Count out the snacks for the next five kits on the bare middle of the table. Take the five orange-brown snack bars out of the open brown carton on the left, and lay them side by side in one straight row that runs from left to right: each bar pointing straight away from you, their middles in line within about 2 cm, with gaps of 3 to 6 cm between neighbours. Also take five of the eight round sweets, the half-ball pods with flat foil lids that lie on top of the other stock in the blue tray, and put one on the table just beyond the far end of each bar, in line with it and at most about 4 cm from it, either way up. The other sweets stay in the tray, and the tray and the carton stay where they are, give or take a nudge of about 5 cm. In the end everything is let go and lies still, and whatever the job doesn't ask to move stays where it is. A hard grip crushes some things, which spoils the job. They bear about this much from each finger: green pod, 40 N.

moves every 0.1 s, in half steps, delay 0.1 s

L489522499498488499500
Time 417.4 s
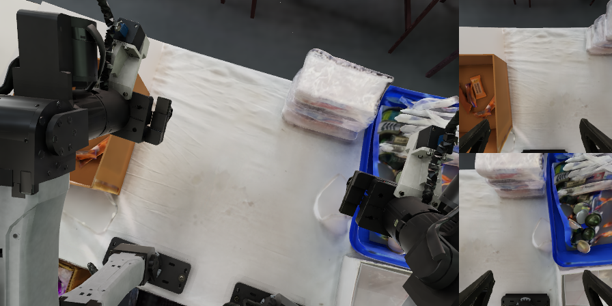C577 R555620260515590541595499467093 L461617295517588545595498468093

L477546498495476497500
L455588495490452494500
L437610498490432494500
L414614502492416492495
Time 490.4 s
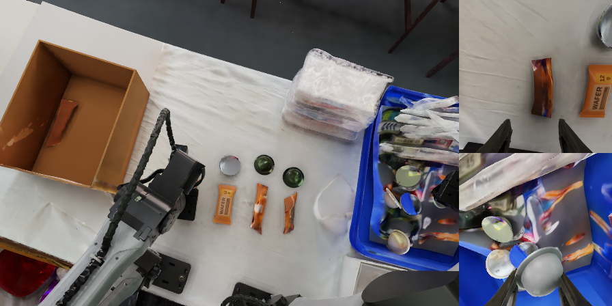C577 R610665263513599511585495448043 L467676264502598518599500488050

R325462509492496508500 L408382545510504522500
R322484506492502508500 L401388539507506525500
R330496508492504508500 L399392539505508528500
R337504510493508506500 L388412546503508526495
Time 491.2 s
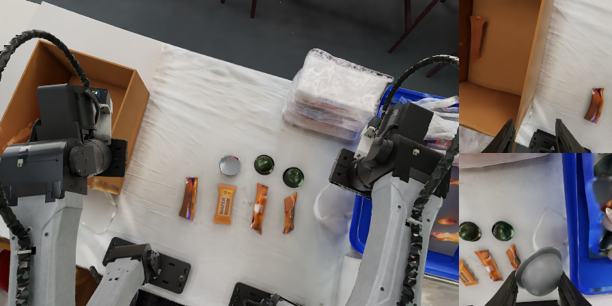C577 R554661271505600507592498461043 L434648282484595526598518498042

R353532522496514501500 L374476595516512521492
R356536526498516501500 L371472600520510522492
R357538530498516501500 L368472605522510521492
R359546529496516501500 L372494602523508525492
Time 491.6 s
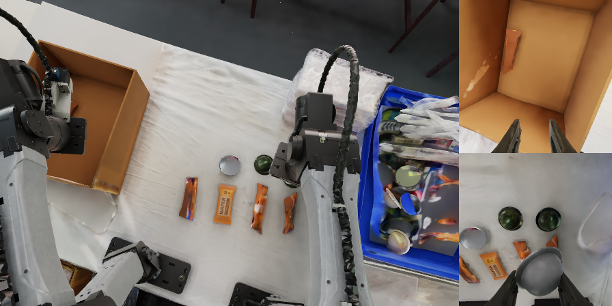C577 R527665275503600505593499463043 L413648293476593527597526499030

R359552531494516502500 L377516599524506527492
R356548536496516501500 L396554585526504528492
R354538543501514502500 L410584575527500530492
R353534545502514501500 L423602562525498531492
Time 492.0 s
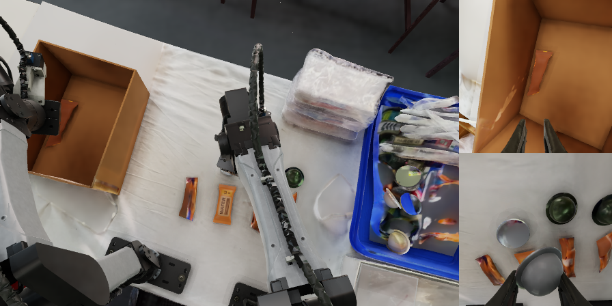C577 R502673279502600501593498464043 L397656304468588534594534500019

R357534540501512502500 L424596564527496532493
R386530532499514502500 L429560560529496532494
R416526520498512501500 L436532556530496529495
R459514509498512499500 L451496548527498524495
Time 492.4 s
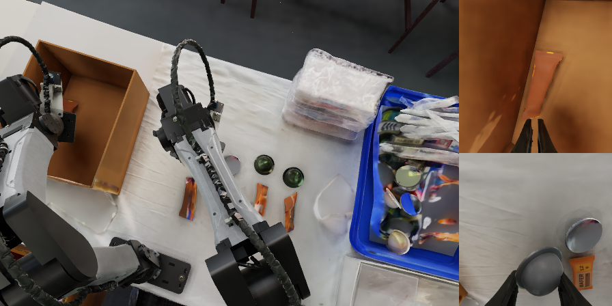C577 R479679286501600502593500464043 L391677308461584537591541502007

R485506504498510499500 L460480537522498519500
R500504500498510499500 L472476526514498513500
R501504498497506497500 L477482516509498510500
R501504498497506497500 L482488511506498507500
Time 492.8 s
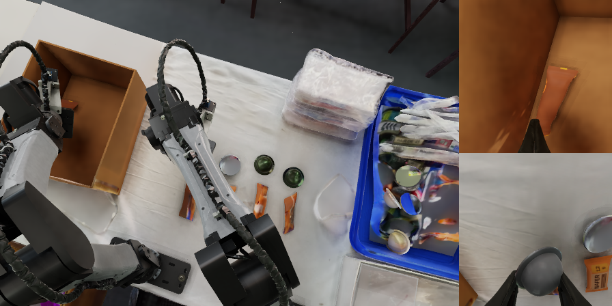C577 R476679287500600503592501461043 L387677312456579543588547506000

R501504498497504497500 L484490510506498507500
R503504497 L487492507503498505500
R503504497 L491494506
R503504495 L495496503
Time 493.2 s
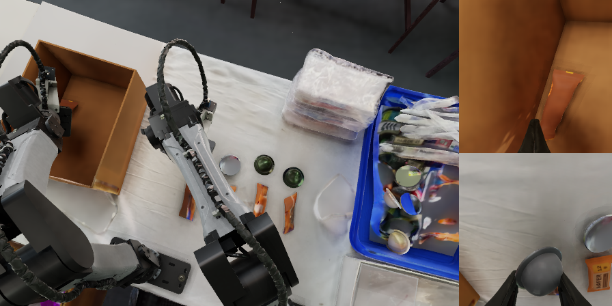C577 R475680287500600502591501459043 L386676313454577545587549507000

L497496503
L497496503
L499496502
L499496502
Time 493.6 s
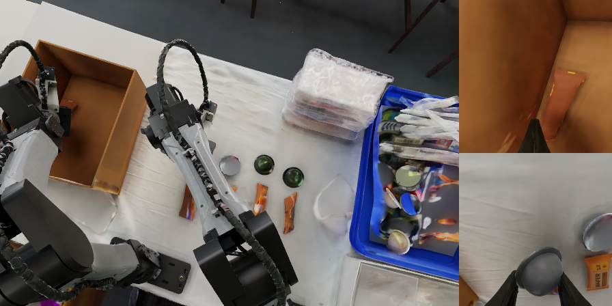C577 R476680287501600501591500459043 L385676313453576544587549507000

L499496502
L499496502
hold
hold
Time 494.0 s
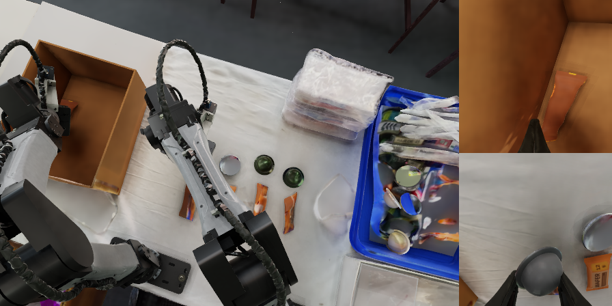C577 R476680287501600501591499459043 L385676313453576545587549508000

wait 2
R500502500 L492524502494508502500
R500504500 L485546504490518503500
R500506500 L479562506486522504500
R498510501498500501500 L479564508489524505500
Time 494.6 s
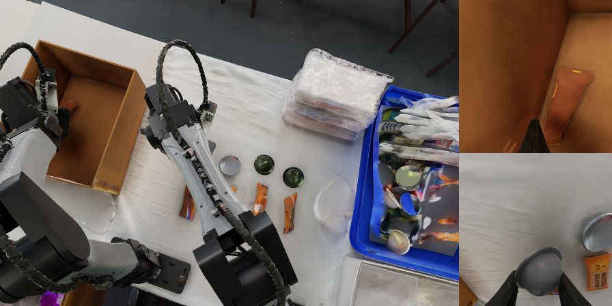C577 R476680287502600501591499459043 L383680313453577543586550503000

R498512499 L489548513495520505500
R498516499 L493536514501516504500
R496516499499500502500 L499532513502510501500
R496518499 L502534508504508499500
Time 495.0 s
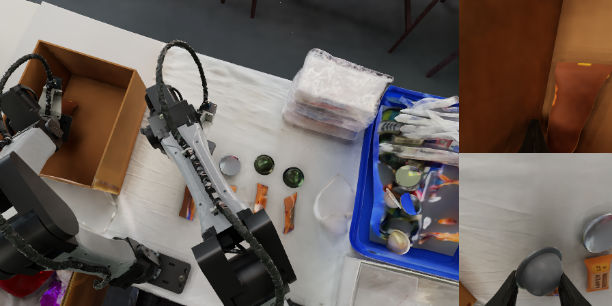C577 R476681287502600501591499459043 L379688314455578542585552494000

R495524497 L505530503
R496528493495500503500 L506520498
R496526493 L517514493
R494524493 L528516490
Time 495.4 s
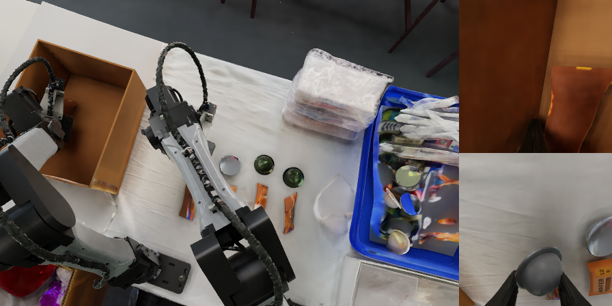C577 R475683287502600501591499459043 L379691315455578544585553493000

R495522495 L542516487
R497520495 L550512485
R496520493 L559504487
R496520493 L562502484
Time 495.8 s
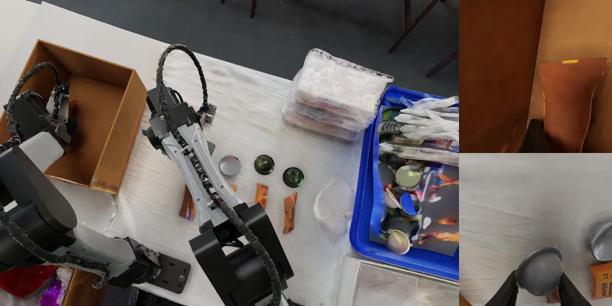C577 R475685287502600500591499459043 L382693313455577545584553493000

R496518493 L559502482
R495518495 L557502481
R495518495 L541502483
R496518493 L527502487
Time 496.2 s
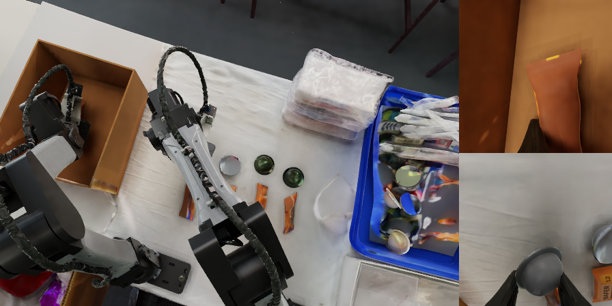C577 R475686287502600500591499459043 L389693312456578545584553492000

R496518493 L511478489
R496516493 L506454490
R496516493 L507438488492502484540
R496518493 L512430491485504473540
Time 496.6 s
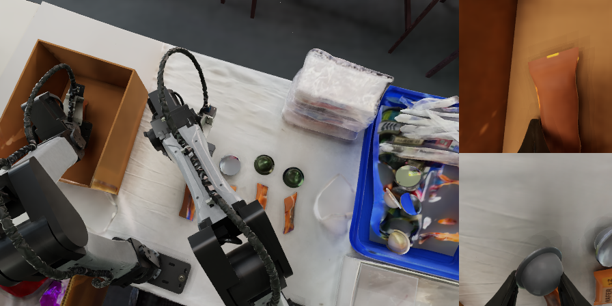C577 R475687287502600500591499459043 L390690312456578544585552492009

R496518493 L520442482475508461540
R496518493 L539468467466512451519
R496518493 L556486454459514445510
R496518493 L561496451456516441500
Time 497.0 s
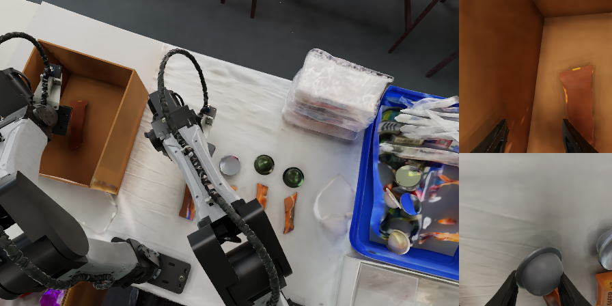C577 R475688287502600500591499459042 L387676314466585541590542488057

R496518493 L565504448455516438500
R496516493 L566506445455516438500
R496514493 L564504446461512446500
R496512493 L563504450467512453500
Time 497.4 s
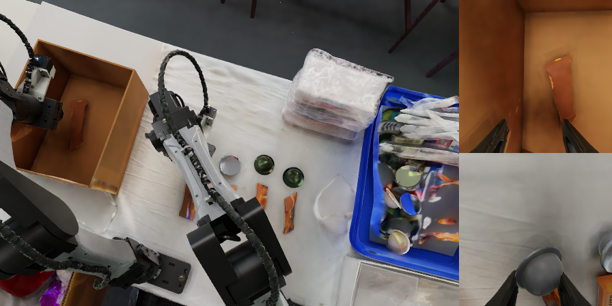C577 R475689287502600500591499459042 L389672313487595528596519478058

R496512493497500503528 L557508456474508465500
R496510493497500503528 L547510465481506474500
R497506497497500503516 L538510471487504481500
R499504498 L532508479492502484500
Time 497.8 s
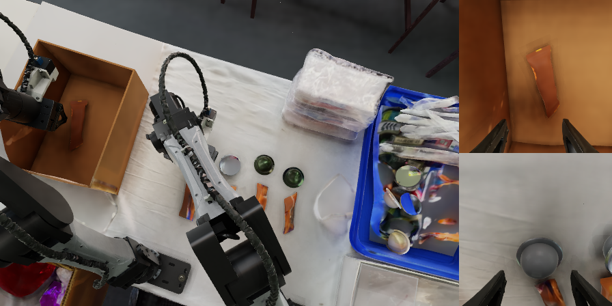C577 R475690286501600499591499459069 L393672309499598519596506474058

L527506485494502485500
L524506488494502487500
R502470501 L520506489496502491500
R502442499 L513504493497502495500
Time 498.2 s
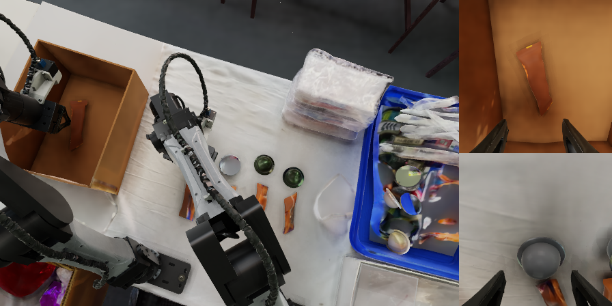C577 R474690286500600498591500459070 L395673308503599517596502474058

R502416501 L507502496
R501398504 L505502497
R504416499
R507438494
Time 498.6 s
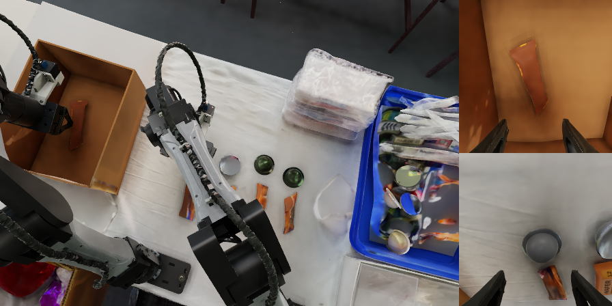C577 R474683287500600497591499459070 L396673307505599516596499473058

R508456492
R505464497
R502464501
R499466504507500502500
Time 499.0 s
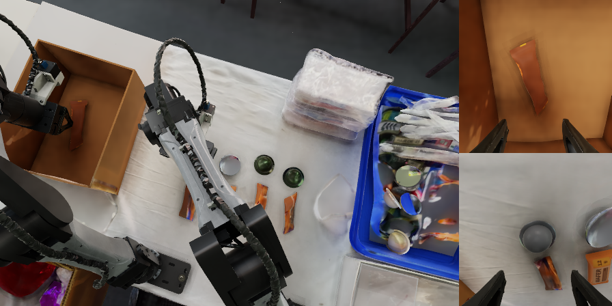C577 R475680285501600495591497459070 L396673307505599516596499473058

R498474507507500502500
R499488504
hold
R502506501
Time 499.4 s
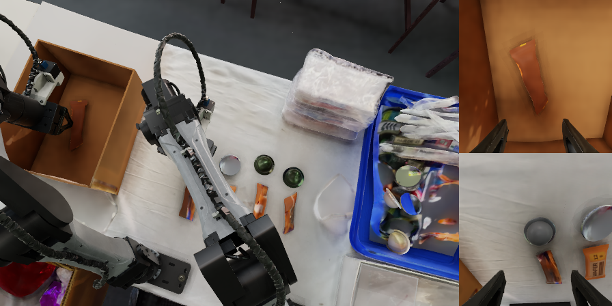C577 R474676286499600499591500459070 L396673307505599516596499473058

R502506501
R502506499
R500506500
R500506500
R502506501
R502506501
R502506501
R500506500
R500506500
R502504499
R501506498
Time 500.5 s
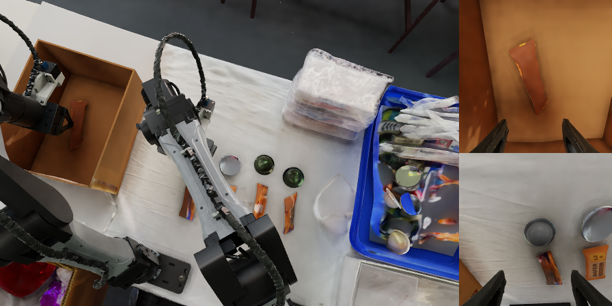C577 R474676286500600499591500459070 L396673307505599516596499473058

R501504498
R499504498
hold
hold
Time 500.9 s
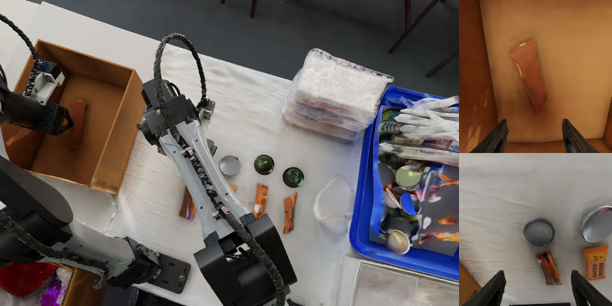C577 R475676286500600499591500459070 L396673307505599516596499473058

L500524506500486500495
L500548515500472500495
L500578523500456500500
L499596535502446499500
L497592534502456499500
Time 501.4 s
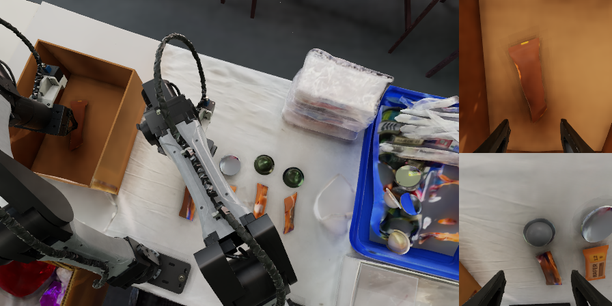C577 R475676286500600499591500459070 L397680307503599515599499485054

L492576531502468501500
L488550526505480503500
L490538523505488503500
L494528516502492501500
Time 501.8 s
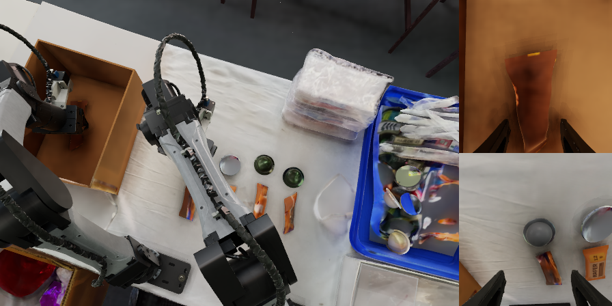C577 R475676286500600499591500459070 L397691310501599516600499499054

L498522509
L502516506500496500495
L503514503498498501495
L503512503498498501492
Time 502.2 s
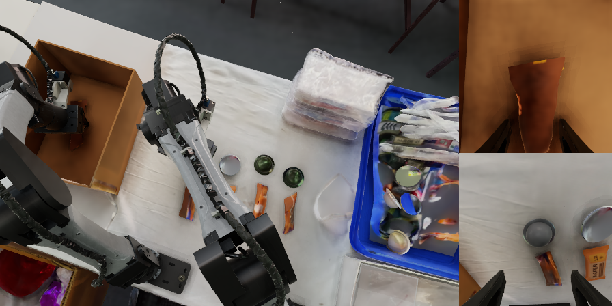C577 R475677286500600499591500459070 L396693311501599517600499501050

L502512501498498499492
L500510500498498499492
L500508500498498499492
L500506500499500498492
